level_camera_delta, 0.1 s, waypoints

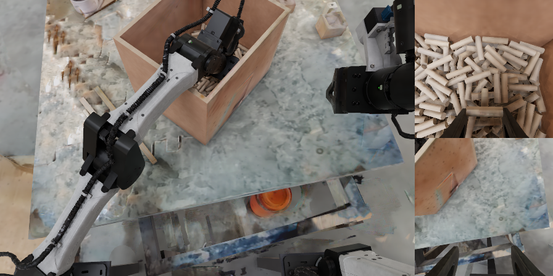R 251 428 257, -3 89 46, 100 2 4, 60. L 56 663 484, 27 81 52, 86 4 -51, 39. Camera 741, 2 93 37, 100 -2 0

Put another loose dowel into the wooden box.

R499500500499500500501 L500501500501500500493
